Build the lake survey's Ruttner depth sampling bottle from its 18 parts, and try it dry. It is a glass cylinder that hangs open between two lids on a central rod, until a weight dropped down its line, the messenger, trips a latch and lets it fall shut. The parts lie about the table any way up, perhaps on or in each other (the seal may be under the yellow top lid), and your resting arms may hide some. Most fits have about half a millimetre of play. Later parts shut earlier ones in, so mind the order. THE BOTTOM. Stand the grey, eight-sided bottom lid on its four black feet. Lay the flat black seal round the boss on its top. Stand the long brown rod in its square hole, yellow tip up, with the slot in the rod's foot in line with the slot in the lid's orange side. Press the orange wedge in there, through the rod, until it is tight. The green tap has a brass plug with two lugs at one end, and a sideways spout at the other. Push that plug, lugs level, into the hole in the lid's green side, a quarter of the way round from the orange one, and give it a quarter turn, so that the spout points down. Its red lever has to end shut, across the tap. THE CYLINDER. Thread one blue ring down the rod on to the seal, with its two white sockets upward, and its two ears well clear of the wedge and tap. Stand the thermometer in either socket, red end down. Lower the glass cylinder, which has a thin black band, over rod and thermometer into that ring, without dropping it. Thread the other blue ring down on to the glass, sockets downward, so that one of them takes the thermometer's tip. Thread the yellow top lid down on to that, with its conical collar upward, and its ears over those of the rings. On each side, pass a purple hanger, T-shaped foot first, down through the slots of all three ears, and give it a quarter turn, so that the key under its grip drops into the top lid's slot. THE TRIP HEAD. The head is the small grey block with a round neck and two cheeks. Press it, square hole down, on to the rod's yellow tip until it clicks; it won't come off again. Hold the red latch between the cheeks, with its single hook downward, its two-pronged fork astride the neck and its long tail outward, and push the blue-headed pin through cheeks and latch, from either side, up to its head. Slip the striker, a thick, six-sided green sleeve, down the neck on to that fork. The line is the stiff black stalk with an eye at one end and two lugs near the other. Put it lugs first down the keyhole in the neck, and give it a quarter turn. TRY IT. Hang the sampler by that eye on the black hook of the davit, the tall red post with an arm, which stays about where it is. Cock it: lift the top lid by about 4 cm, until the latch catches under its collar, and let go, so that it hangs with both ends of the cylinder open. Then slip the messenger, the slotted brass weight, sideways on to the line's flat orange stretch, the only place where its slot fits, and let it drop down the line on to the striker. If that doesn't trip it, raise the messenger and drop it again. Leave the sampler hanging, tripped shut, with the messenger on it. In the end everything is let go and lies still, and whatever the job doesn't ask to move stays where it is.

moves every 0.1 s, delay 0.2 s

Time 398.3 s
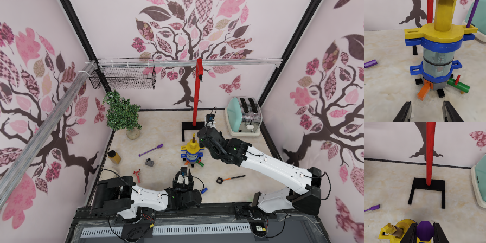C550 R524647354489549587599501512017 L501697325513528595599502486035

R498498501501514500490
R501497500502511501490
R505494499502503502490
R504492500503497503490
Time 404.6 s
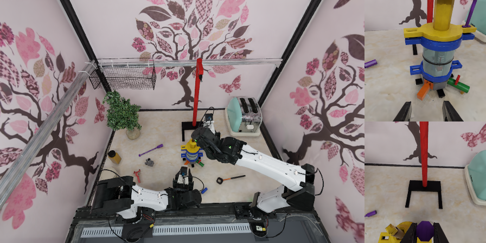C550 R524646354498547588600500503017 L501697325513528595599502486035

hold
hold
hold
R502502501500496500490
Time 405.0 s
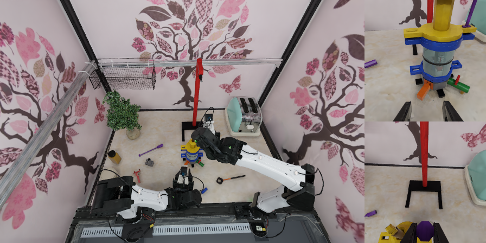C550 R524646354498547588600500503017 L501697325513528595599502486035

R502503501500492500490
R502504500500492500490
R501504500500494500490
R499504500500504500490
R498505500499513500490
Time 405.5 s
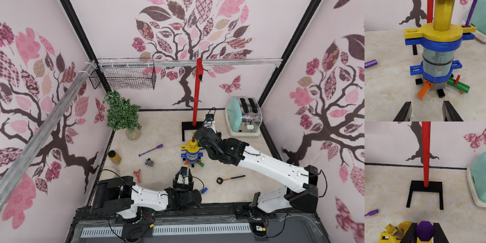C550 R524646354494547588600500506017 L501697325513528595599502486035

R498504500499512500490
R501505501500510500490
R505505500501502502490
R505504501500496502490
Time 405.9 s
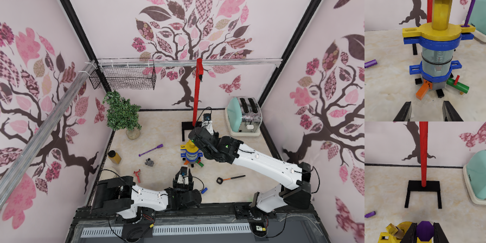C550 R523646354501547588600498500017 L501697325513528595599502486035

R504504501500495501490
R503504502500496501490
R501504502
R501504502
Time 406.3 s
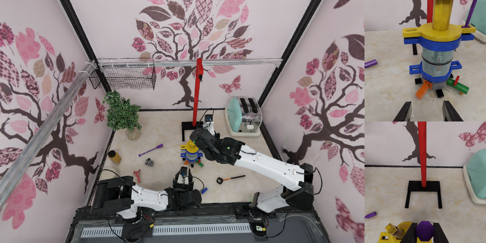C550 R524646354499547588600500501017 L501697325513528595599502486035

R502504501
R502504501
R502504501
R501504501
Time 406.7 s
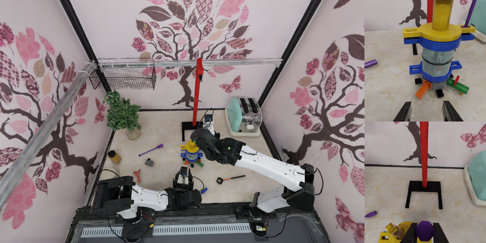C550 R524646354498546589600500502017 L501697325513528595599502486035

R500504501
R500504501
R500504501
R499506501497500499490
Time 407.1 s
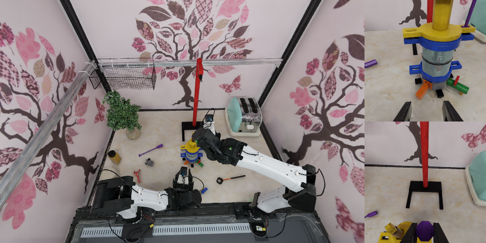C550 R524646354497546589600501503017 L501697325513528595599502486035

R498508501495499499490
R498511501495499499490
R497514501496499499490
R496514500496499498490
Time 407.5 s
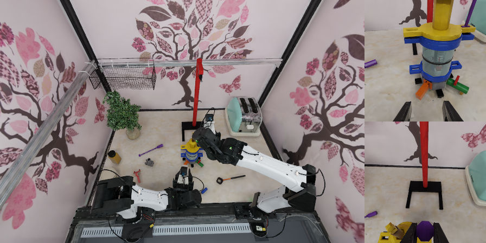C550 R524646354497547588600501503017 L501697325513528595599502486035

R496517499496499498490
R496520499496499498490
R496520499496499498490
R496523499496499498490
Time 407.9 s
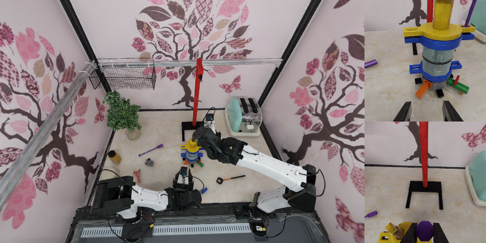C550 R524646355496547588600501503017 L501697325513528595599502486035

R496525499496500498490
R497525499495500497490
R496526498495499497490
R496528498495499497490
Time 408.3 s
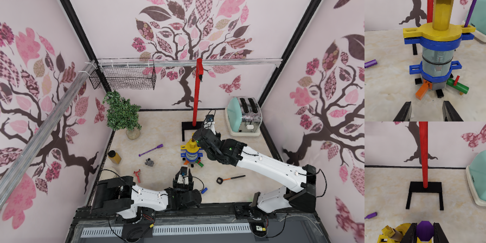C550 R524647355497545589600502503017 L501697325513528595599502486035

R496529498494499497490
R500500500500500500490
hold
hold
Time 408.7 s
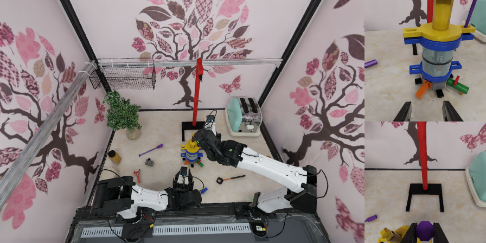C550 R525647355497543590600503502017 L501697325513528595599502486035

hold
R500500499
R499499499
R499497499
R499496499
R499496499
R499496499
R499496499
R499496499
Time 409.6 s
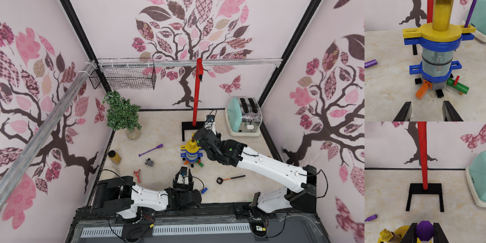C550 R525647355497544590600503502017 L501697325513528595599502486035

R499496499
R499496499
R499497499
R499497499
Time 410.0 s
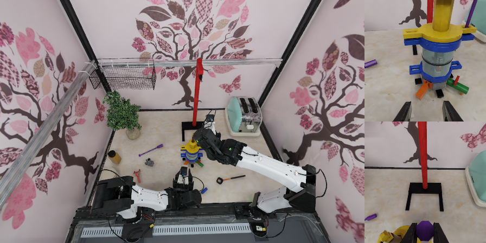C550 R524647355497545589600502502017 L501697325513528595599502486035

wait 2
R499499498502500500490
R498500497504501499490
R498502497504501499490
R496505497503500499490
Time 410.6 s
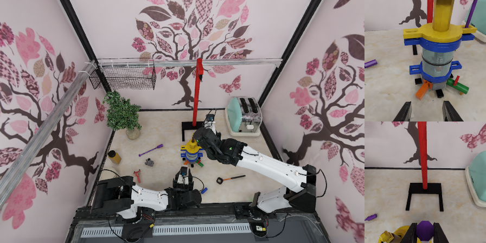C550 R524646355497545589600502502017 L501697325513528595599502486035

R497506498
R497509499
R497512499
R497513499
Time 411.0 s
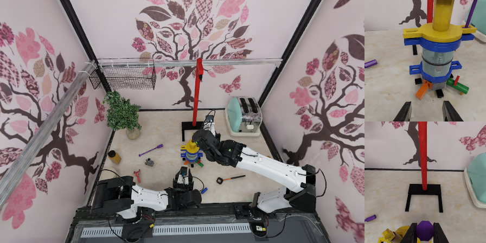C550 R524646355498543590600501502017 L501697325513528595599502486035

R500500500
hold
hold
hold
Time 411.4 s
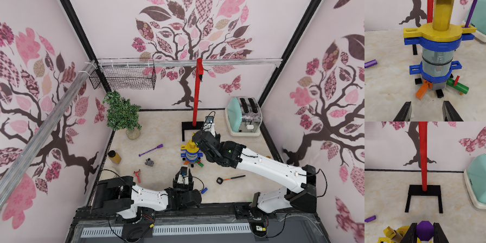C550 R524646354498542591600501502017 L501697325513528595599502486035

hold
R499502499500496500490
R500503499500492500490
R500503499500492500490
R501502499501494501490
R499499499501504501490
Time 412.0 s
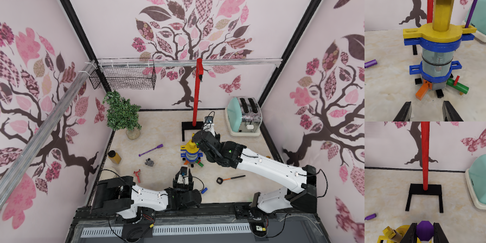C550 R524647354496542590600500505017 L501697325513528595599502486035

R498500500501514501490
R499500500501513501490
R501501499501510500490
R506501498501502502490
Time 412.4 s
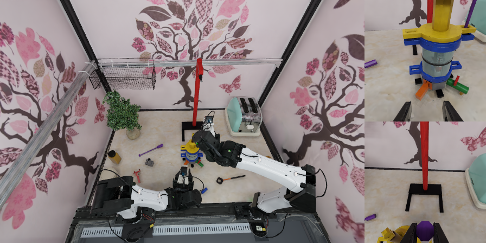C550 R522647355501543590600499500017 L501697325513528595599502486035

R505501500501496502490
R504501500501496502490
R502501499501496502490
R500498500501497502490
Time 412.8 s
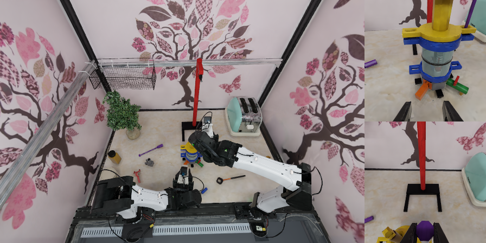C550 R523648354501542591600499499017 L501697325513528595599502486035

hold
hold
R503500500
R502499500
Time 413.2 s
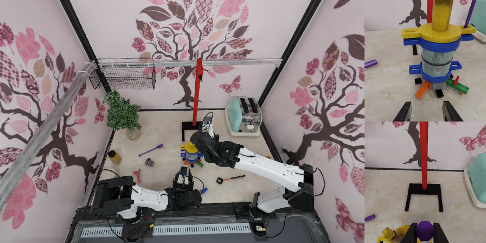C550 R523648354499542591600500502017 L501697325513528595599502486035

hold
hold
hold
hold
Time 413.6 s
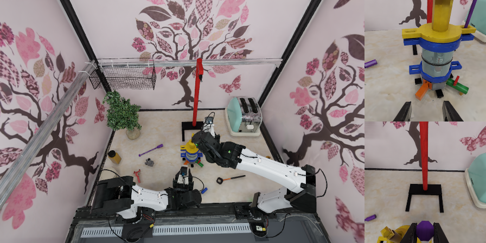C550 R524647354497542591600501503017 L501697325513528595599502486035

R500502500
R499503501499501500490
R499506501
R498509501
R498509501
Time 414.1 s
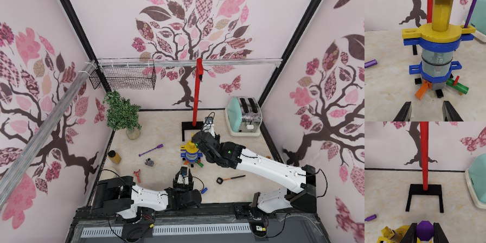C550 R523647354497542591600501503017 L501697325513528595599502486035

R499512501
R499513501
R499512501
R500500500500500500490
R500500500
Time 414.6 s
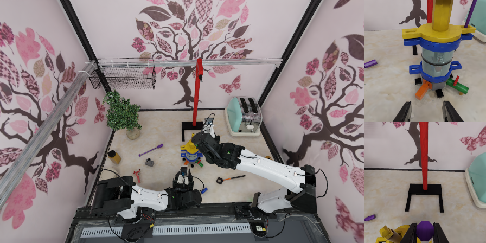C550 R524649354497541591600502503017 L501697325513528595599502486035

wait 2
R500499500
R500498500
R499496500
R499495500
R499495499
R499495500
R499497500
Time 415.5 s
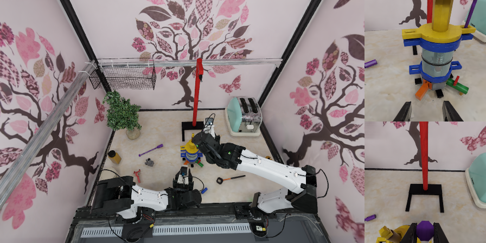C550 R524648354497541591600502503017 L501697325513528595599502486035

R499497500
R499497500
hold
hold
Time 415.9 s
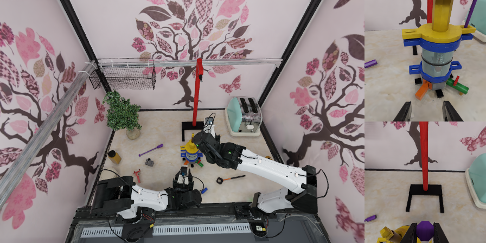C550 R524647354497541591600502503017 L501697325513528595599502486035

hold
hold
hold
hold
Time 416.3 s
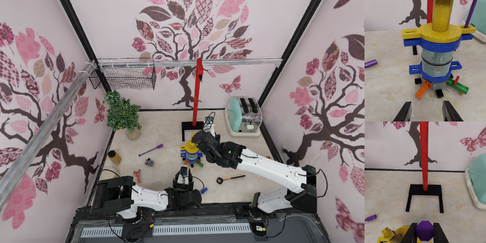C550 R524647354497542591600501503017 L501697325513528595599502486035

R499498500500498499490
R498495501500496497490
R497493501500496498490
R498491502500496499490
R498494501500497499490
R499497501
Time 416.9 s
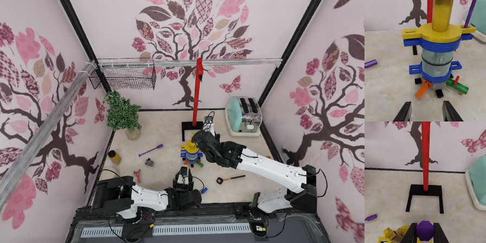C550 R523646354496541591600500504017 L501697325513528595599502486035

R499498501
hold
hold
hold
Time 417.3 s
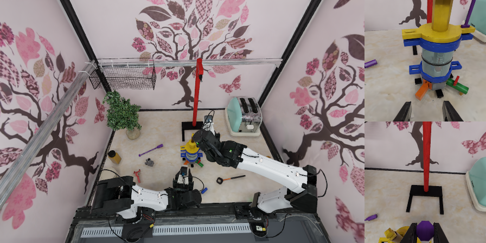C550 R523645354495541591600500505017 L501697325513528595599502486035

hold
hold
hold
hold
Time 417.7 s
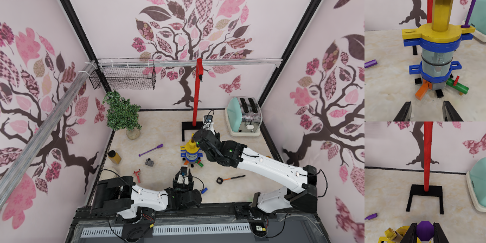C550 R523645354495542591600499506017 L501697325513528595599502486035

R500500500
R499502501501499502490
R499505501
R500509500
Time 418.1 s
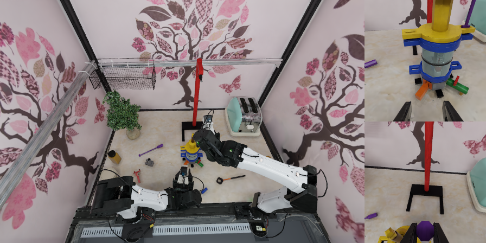C550 R523645354494542591600499507017 L501697325513528595599502486035

R500510499
R500512499
R499515499
R499516499
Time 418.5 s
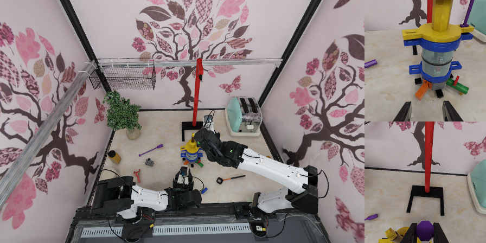C550 R523645355493540591600499508017 L501697325513528595599502486035

R499519499498501500490
R499522499
R500500500500500500490
hold
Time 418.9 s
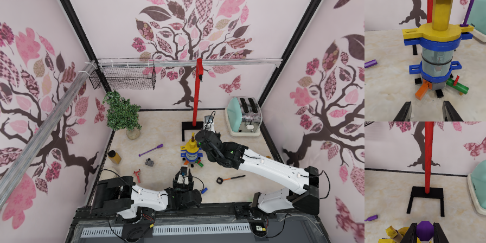C550 R523645355493539592600500508017 L501697325513528595599502486035

hold
hold
hold
R501503500500496500490
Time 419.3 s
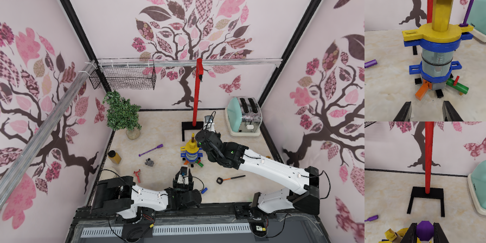C550 R523645355493539592600500508017 L501697325513528595599502486035

R501504500500492500490
R501504500500493500490
R501505499500495500490
R498505498500505499490
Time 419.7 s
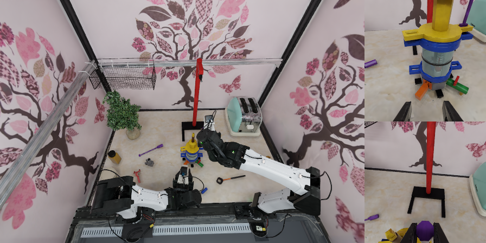C550 R523645355490539591599500511017 L501697325513528595599502486035

R497506498500514500490
R499505498500514500490
R501506498500511500490
R505506498500502502490
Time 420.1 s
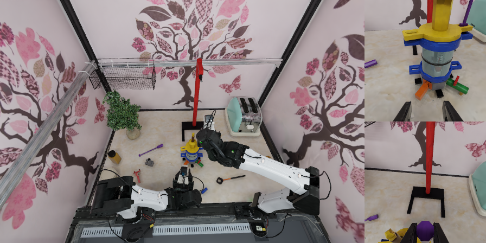C550 R523645356493540592600499508017 L501697325513528595599502486035

R504506498500496501490
R502506498500495500490
R501506498499496500490
R500506499
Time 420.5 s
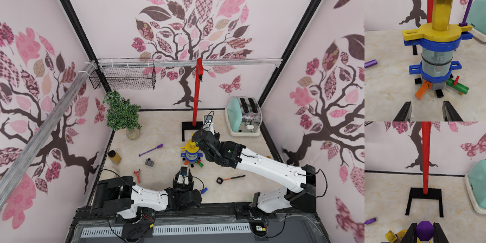C550 R523645355496539592600500505017 L501697325513528595599502486035

R500506498
R500506498
R500506498
R500506498
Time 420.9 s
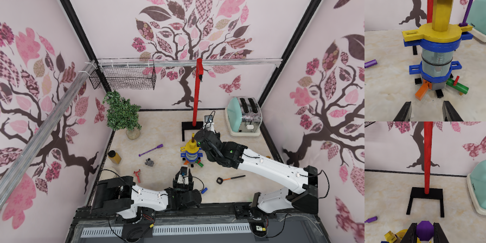C550 R523645355494539592600500507017 L501697325513528595599502486035

R500506498
R500506499
R500506499
R499506499
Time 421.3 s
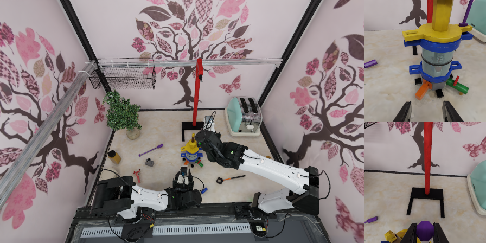C550 R523645355493538592600501507017 L501697325513528595599502486035

R499505499
R499505500
R500505500
R500505500
R500505500
R500505500
R500504500
R500504500
R500504500
R500504500
R500504500
R500504500
R500504500
R500504500
R499505499498500499490
R498506498496500499490
R497509498497500499490
R497511498497500499490
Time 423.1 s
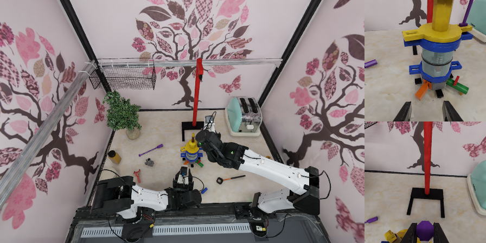C550 R523645355493538592600501507017 L501697325513528595599502486035

R498512498497500499490
R498515498497500499490
R498518498497500499490
R498519498497500499490
R500500500500500500490
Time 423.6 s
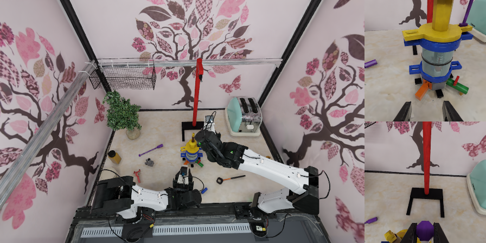C550 R524645355494538592600501506017 L501697325513528595599502486035

R500500500
R500500500
R500499499
R500498499
R500497499
R500497499
R500496499
R500495498
